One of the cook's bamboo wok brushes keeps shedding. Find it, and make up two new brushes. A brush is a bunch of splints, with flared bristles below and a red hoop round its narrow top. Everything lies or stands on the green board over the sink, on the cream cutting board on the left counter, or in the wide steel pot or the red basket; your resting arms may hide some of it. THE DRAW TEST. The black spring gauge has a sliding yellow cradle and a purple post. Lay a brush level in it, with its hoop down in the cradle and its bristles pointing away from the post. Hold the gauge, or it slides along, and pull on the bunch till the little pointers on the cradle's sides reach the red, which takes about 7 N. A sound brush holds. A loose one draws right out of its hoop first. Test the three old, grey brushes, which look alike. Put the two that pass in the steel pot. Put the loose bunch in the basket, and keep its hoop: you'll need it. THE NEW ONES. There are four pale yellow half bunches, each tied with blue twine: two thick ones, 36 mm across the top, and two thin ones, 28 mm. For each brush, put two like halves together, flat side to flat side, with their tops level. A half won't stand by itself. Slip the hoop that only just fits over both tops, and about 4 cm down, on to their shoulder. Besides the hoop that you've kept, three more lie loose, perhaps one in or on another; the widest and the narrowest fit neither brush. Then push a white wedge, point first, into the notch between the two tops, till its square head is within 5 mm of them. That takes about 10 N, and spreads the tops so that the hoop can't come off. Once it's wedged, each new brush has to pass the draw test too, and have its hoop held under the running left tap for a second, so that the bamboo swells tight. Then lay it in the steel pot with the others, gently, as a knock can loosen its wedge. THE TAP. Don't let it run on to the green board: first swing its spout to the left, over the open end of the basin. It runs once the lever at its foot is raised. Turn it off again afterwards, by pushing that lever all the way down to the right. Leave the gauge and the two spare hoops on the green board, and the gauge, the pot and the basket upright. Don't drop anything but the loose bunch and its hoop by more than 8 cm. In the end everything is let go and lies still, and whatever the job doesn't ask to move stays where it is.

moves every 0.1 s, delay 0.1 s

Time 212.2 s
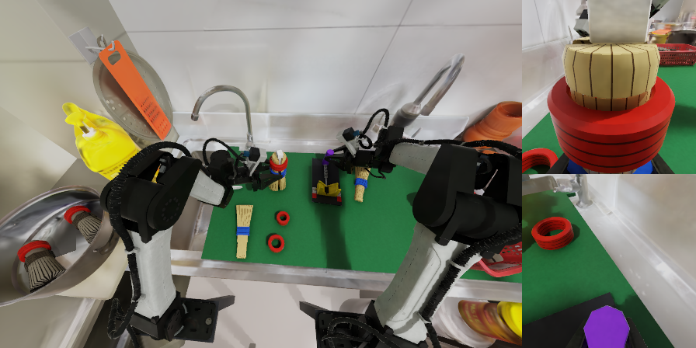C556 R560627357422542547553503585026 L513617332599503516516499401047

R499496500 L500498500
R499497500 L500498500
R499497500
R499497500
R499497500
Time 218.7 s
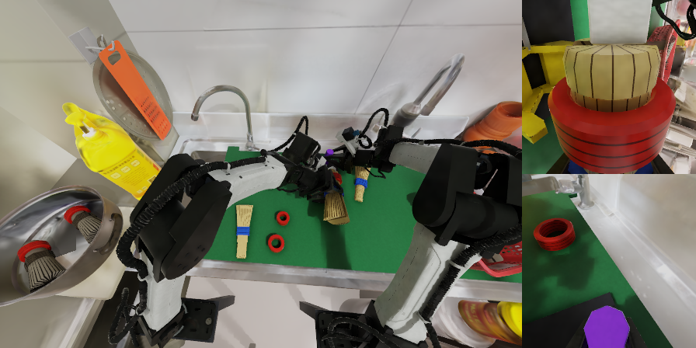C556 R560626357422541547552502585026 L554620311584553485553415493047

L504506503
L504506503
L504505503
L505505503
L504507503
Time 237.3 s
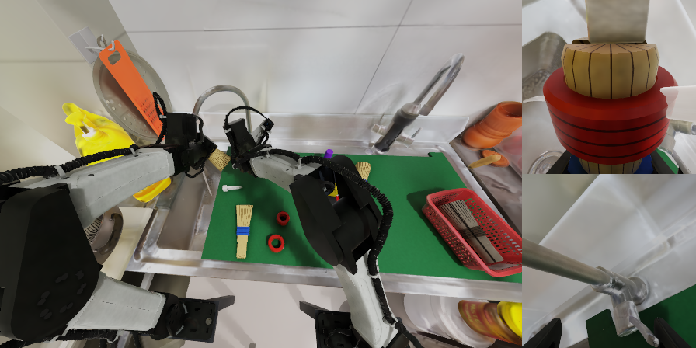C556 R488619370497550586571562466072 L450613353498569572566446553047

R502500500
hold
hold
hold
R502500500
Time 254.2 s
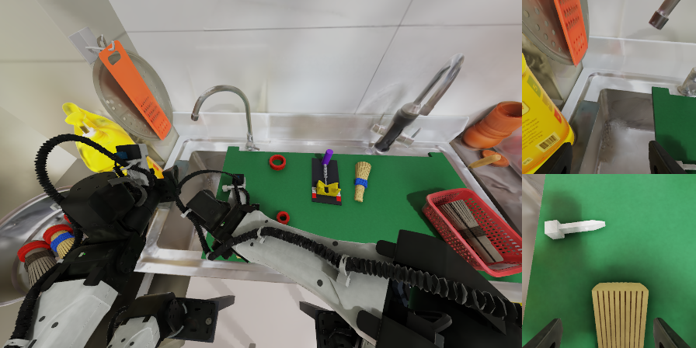C556 R484627302496580560600508497071 L434591316490533594599500511059

R508528496495499495500
R508528496495499494500
R509528496495499494500
R509528496495499494500
R508524496495500495500
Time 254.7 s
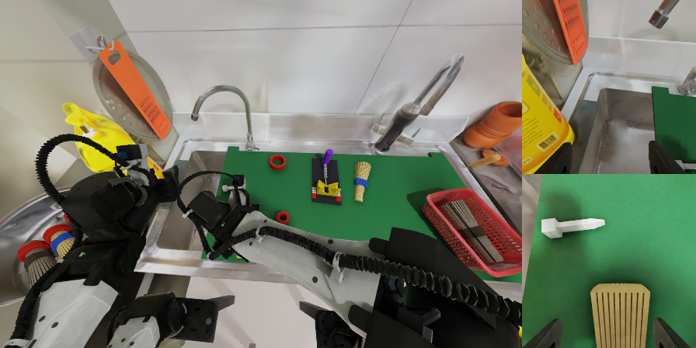C556 R484629303497581559600506497071 L434591316490533594599500511059

R504514497497500497500
R500505498
hold
hold
R500500499499500501460
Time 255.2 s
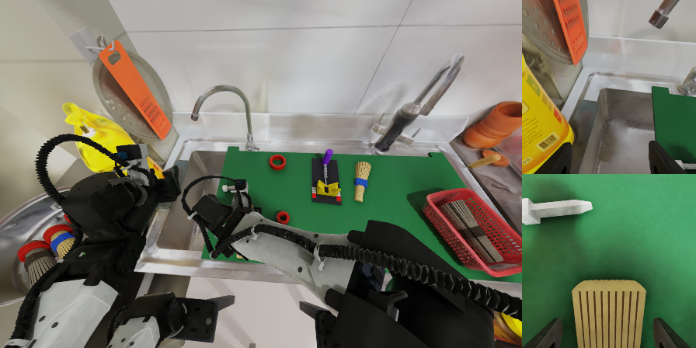C556 R486634302500582557600502497071 L434591316490533594599500511059

R500500499500500501460
R500500499500500500460
R500499500500500500460
R500499500500500500460
R500499500500500500460
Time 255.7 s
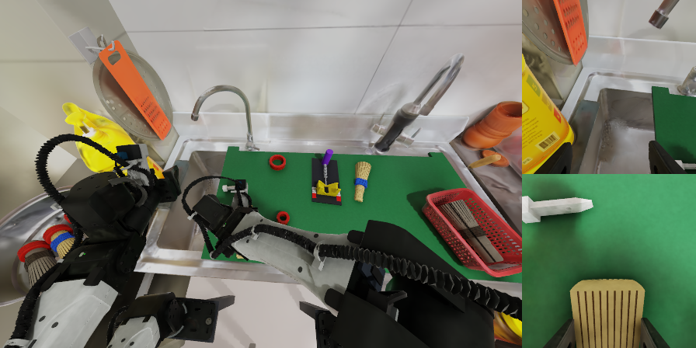C556 R486634302499583556600503497049 L434591316490533594599500511059

hold
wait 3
R502488498499500499490 L511489498506508501511
R504477496498500498490 L523478497513515502511
R505458502493504501490 L539467488521526506506
R505439509490508506490 L550457481529533510500
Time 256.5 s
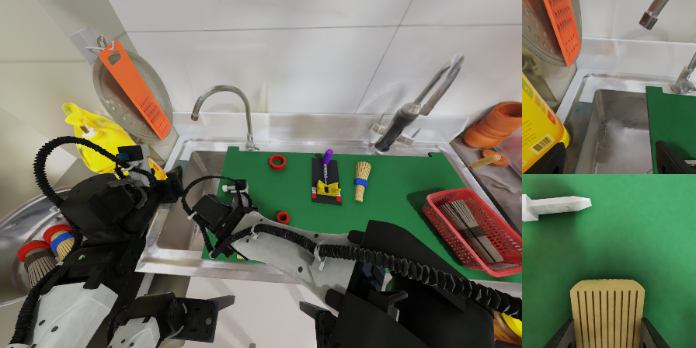C556 R486634301501584554600500497049 L437591315496531595600500504070

R510424520484517516490 L557451473534538514500
R519421521479524523490 L560449469536539516500
R529422511474527528490 L561451465536540518500
R532424498471526531490 L561453462536540518500
R532422484471524534490 L561455460536540518500
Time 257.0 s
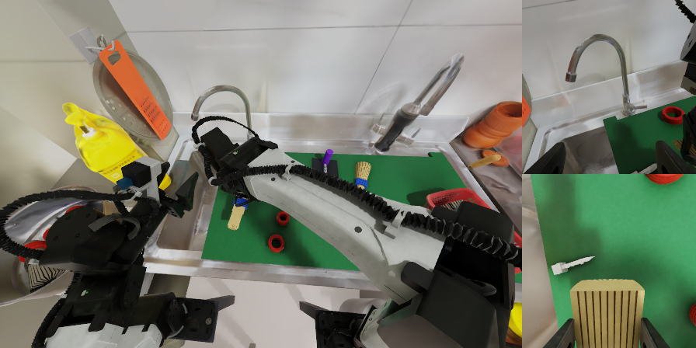C556 R491609314492592539594521471049 L455578306535500594592519465070

R531416477473522537490 L560456457537539518500
R524414473478518541490 L558460457536538518500
R516414471481514544490 L555465458535537517500
R501423474488505546490 L547473468529531514500
R489430479495498547490 L540475476524524511500
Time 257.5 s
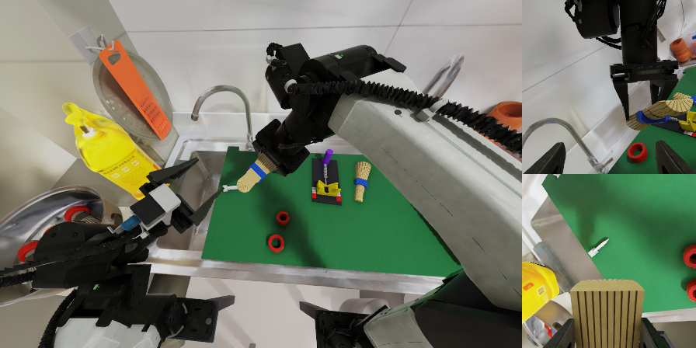C556 R505583314459588522565545439049 L477567294577483562561551439070

R486452478497494537490 L532475487519515507500
R487470478497493528490 L526476495514508504500
R488480484499494518490 L515482500510503502500
R491482489501496512490 L504486503507499500500
R493479493503498509490 L498487505506496499500
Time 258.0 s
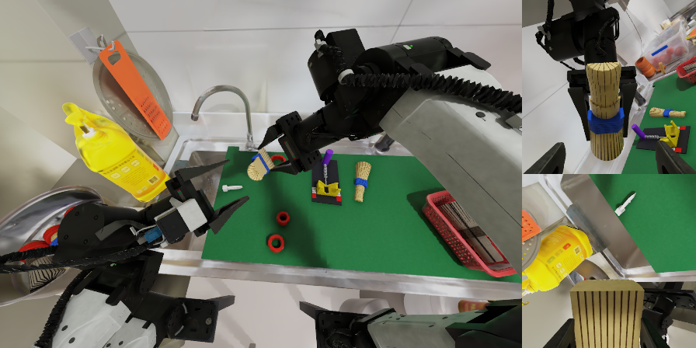C556 R503575309433572514549558435049 L489564290589483541542563435070

R495479494504499508490 L497486504505496499500
R496480494504499507490 L497486503505496499500
R497481494503499506490 L497486503505497498500
R498483496503499505490 L497489503503497499500
R498489498502500503490 L498493502502498499500
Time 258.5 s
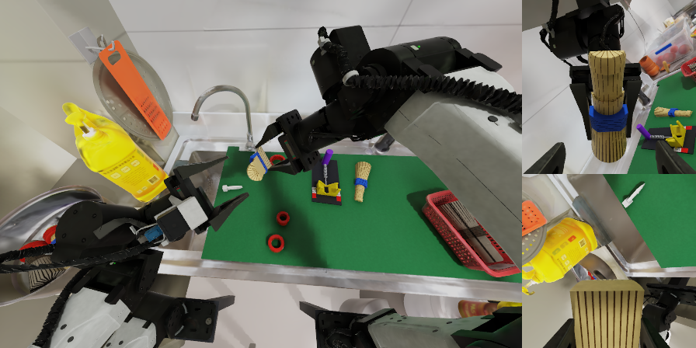C556 R502572307429569514547562437049 L489562291589482543543565438070

R499494500 L499495501
R499496501
R500497501
R500498501
R500498501
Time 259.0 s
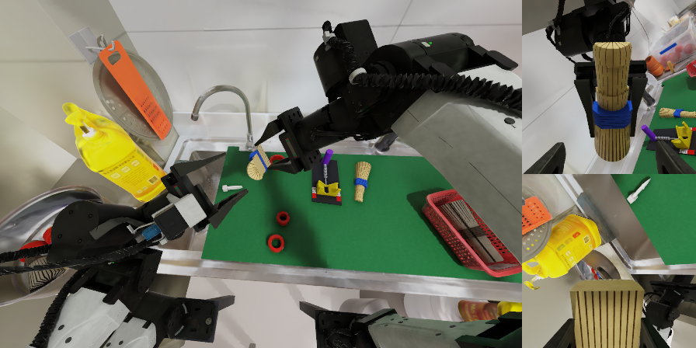C556 R502570307427567515546564438049 L489561292588480544545566440070

R500498501
R500498501
hold
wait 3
L507501504503505496500
L513501509506508492500
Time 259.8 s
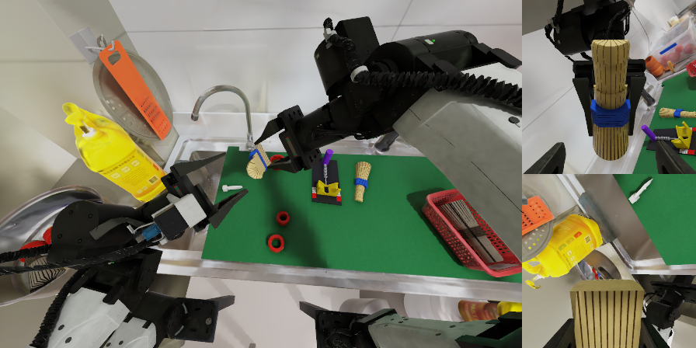C556 R502569307427567516545564438049 L489560292588480543545566440070

L513503509505508492500
L512500503504506494500
L509490493505503495500
L510489494504502496500
L508495501
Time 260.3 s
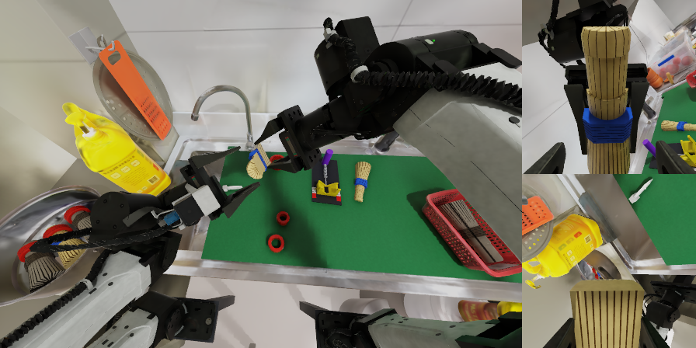C556 R502569307427567516545564438049 L495561296590473535544566439070

L505497505
L504497506
L505498506
L507498507
L507499507
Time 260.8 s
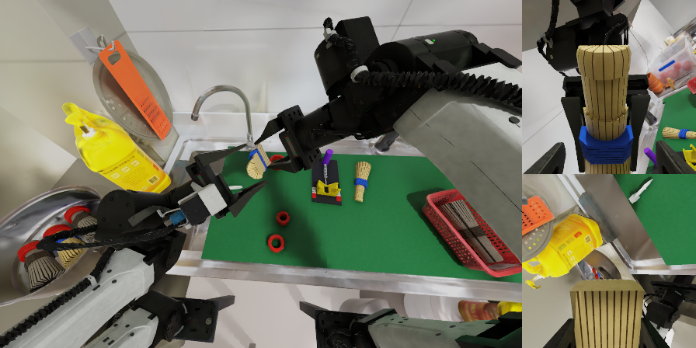C556 R502569307427567516545564438049 L497560296590471534544566439070

L505501507
L502504506
L501506506497498501500
L500506506497499501500
L500506505497499501500
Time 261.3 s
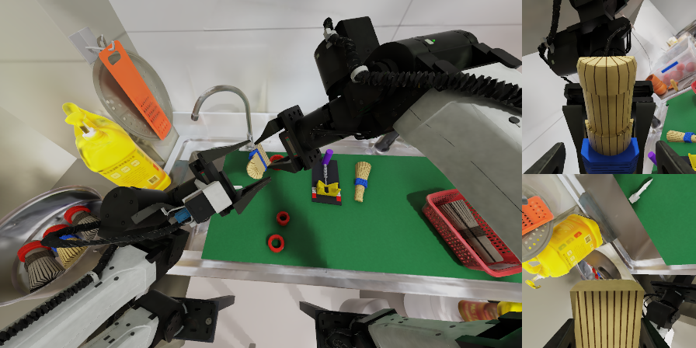C556 R502569307427567516545564438049 L499558296589470534545567441070

L500506505497499501500
L500505504
L500504504
L500504503
L500503502
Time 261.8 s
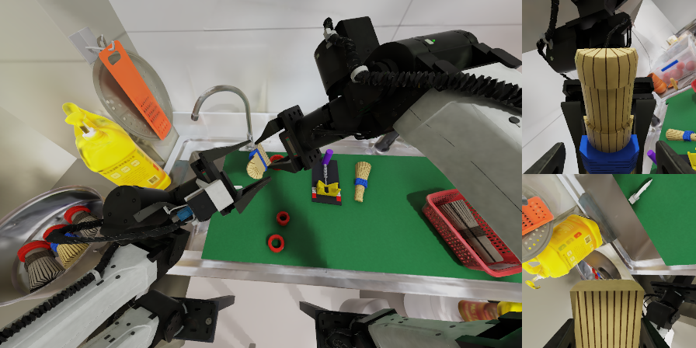C556 R502569307427567516546564438049 L499559297589471535545566440070

L500502501
hold
hold
hold
L500500500500500500460
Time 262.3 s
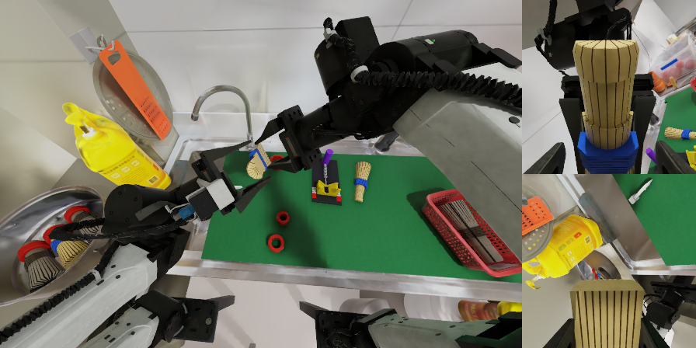C556 R502569307427567516546564438049 L499559297589471536545566440070

L500500500500500500460
L500500500500500500460
L500500500500501500463
L500500500500501500463
L500500499500501500463
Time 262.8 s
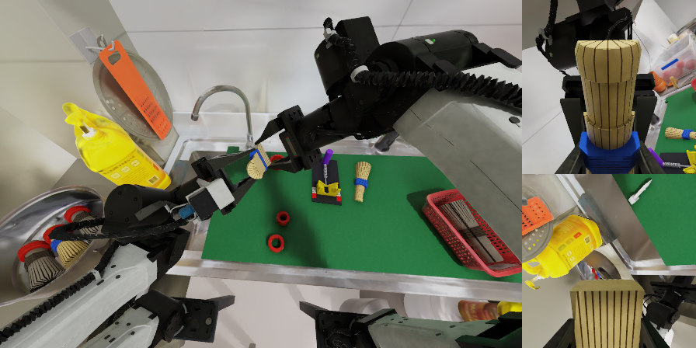C556 R502570307427567516546564438049 L499559297589471536545566440038

L501500498
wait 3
R499500500499500500520
R499500500499500501520
R500500500500500501518
L500499498
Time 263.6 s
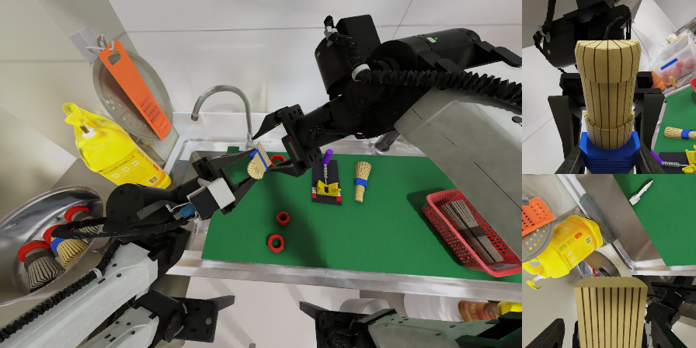C556 R502569307427567516545564438068 L499560298589472536545566439038

R499502499 L500498498
R499502499 L500498498
R509493496499499500500 L495498498503500499490
R519485493 L490499497506500498490
R532488498503500495500 L488511502500501500490
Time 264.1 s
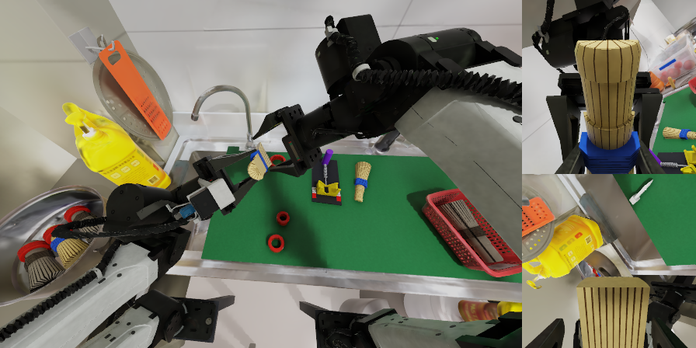C556 R503568307427567516545564438068 L499560297589471535544566439038

R539497503506500492500 L487525508493501502490
R549521513512499483500 L492538513484503505490
R559536522517500476500 L497543515478505506490
R569550524519500469500 L501547519473507507490
R574553524521499466500 L503551524468508508490
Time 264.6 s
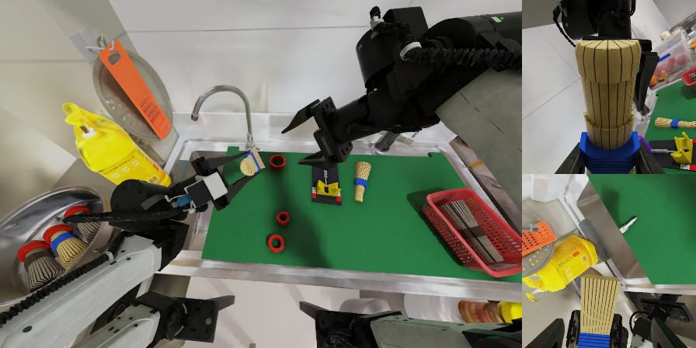C556 R520572313437573526550564442068 L496567302591478535541560431038

R577549526523498464500 L505551530466509508490
R579546528524498463500 L507547532466510507490
R580543530523498461500 L508547532466510507490
R582541531523499460500 L508548532465509507490
R584537532522500459500 L507547528467509506490
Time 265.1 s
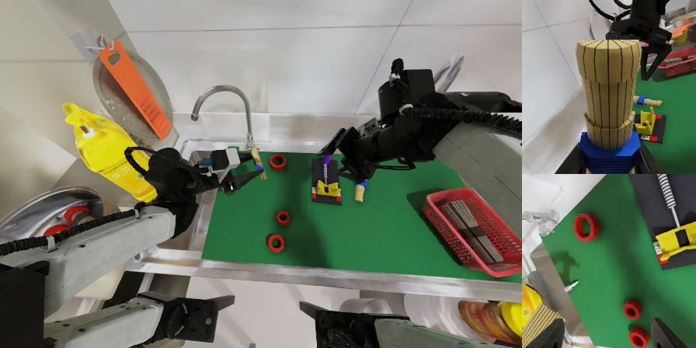C556 R545592319464584540569553451068 L498583314595498532531535411038

R586534532521501457500 L506546525469508505490
R587529532520501456500 L504543518478506504490
R588526531519502455500 L502537512485505502490
R581528525516502458500 L500535505493503501490
R574533520512503461500 L499533502498502500490
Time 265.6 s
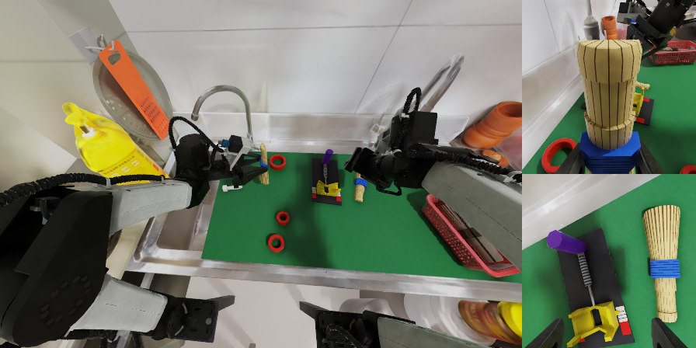C556 R577611328505582557587525458068 L501600326597512523523504403038

R549542511504501473500 L498530499498502500490
R527546504498499484500 L497529495497502501490
R514529503498499490500 L497520493498502500490
R511514503499500492500 L497514492
R511504503500501493500 L497510492
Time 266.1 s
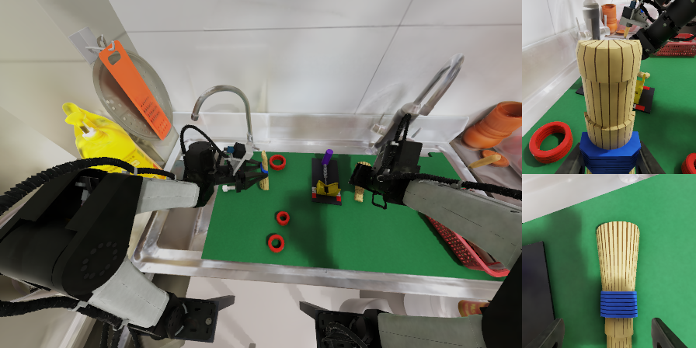C556 R588626329521578559591507459068 L501609327596515522523499403038

R510504501500501494500 L497508493
R509505499499501494500 L497509493
R508506499499501495500 L497509493
R507507498498501496500 L498508494
R505507497498501497500 L499504496
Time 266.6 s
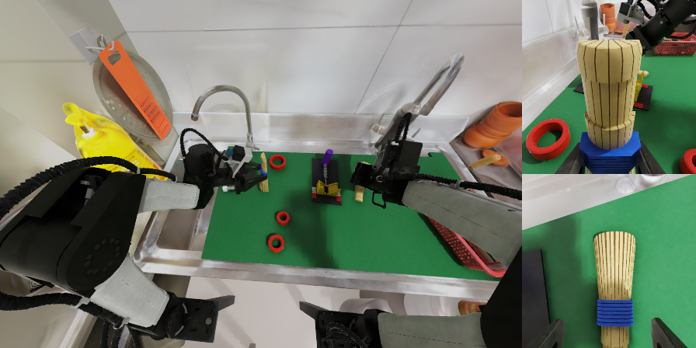C556 R590625331523576561591505459068 L501610326597514522522499402038

R503504497 L500501498
R502501498
hold
hold
hold
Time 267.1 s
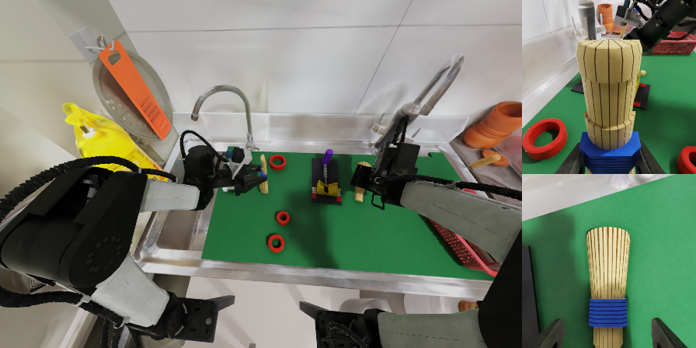C556 R591627330526576559591501459068 L501611325597514520521499402038

hold
hold
R500507501501500500490
R500513502501500499490
R500514502501500499494
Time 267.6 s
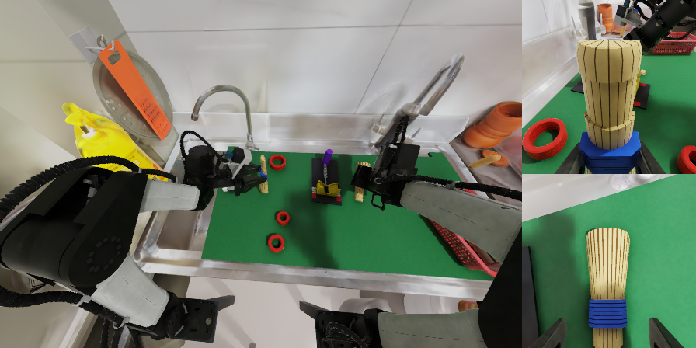C556 R591628330526576560591501459061 L501611325597514520521499402038

R500515503
R500510504
R500509505
R500509504
R500506503
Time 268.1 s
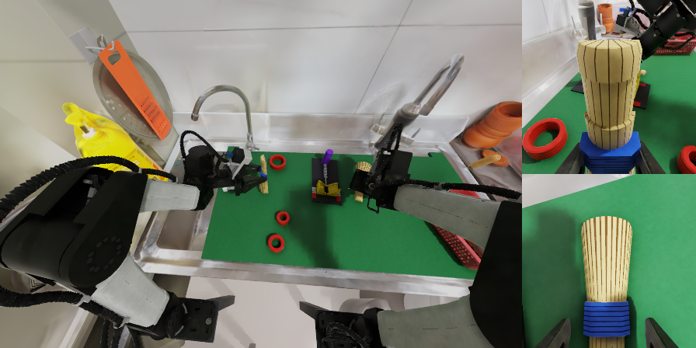C556 R591633330527576560591501458058 L501611325597514520521499402038

R500507503
R500508503
R500510502
R499508501
R499505501
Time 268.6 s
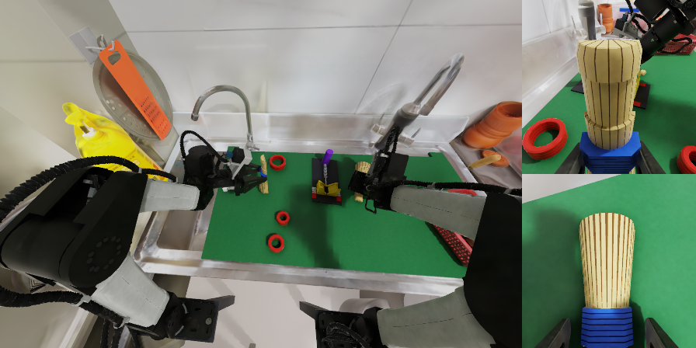C556 R591636331527575560591501458058 L501611325597514520521499402038

R500502501
R499502501
R499503500
R499503500
R499503500
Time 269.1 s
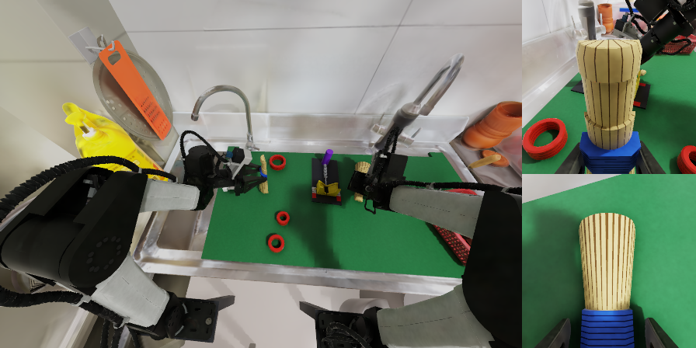C556 R592636331527575560591501458058 L501611325597514520521499402038

R499502500
hold
hold
hold
R499500500500500500460
R500500500500500500460
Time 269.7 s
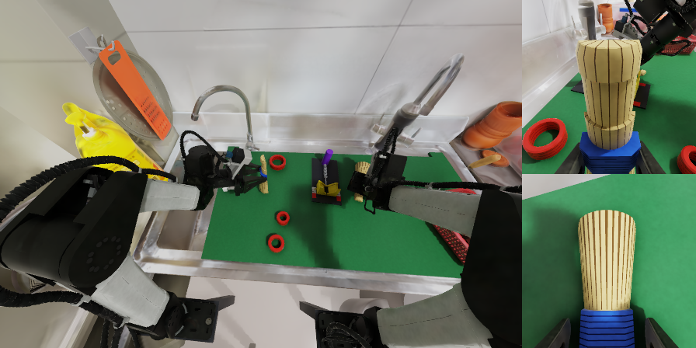C556 R592637331527575560591501458049 L501611325597514520521499402038

R500500500500500500460
R500500500500500500463
R500500500500500500463
R500500500500500500463
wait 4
R499487500
R497474501500499501490
R485460500498498509490
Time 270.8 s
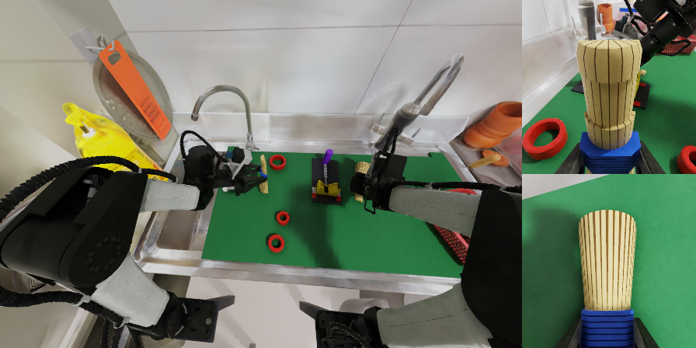C556 R592637331527575560591501458038 L500611325597514520521499402038

R474447499496497516490
R456439494494497526490
R439442484490498534490
R425448465482500541490
R419451451475503545490
